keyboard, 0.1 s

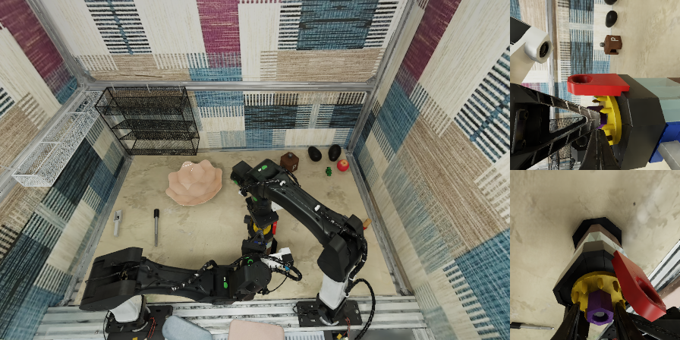R 12 698 363, 0 100 0, 41 0 -91, 34. L 6 707 327, 23 17 96, 1 98 -18, 0. Camera 893, -1 77 64, 100 1 0

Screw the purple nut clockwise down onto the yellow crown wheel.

R> s1 q9 x1
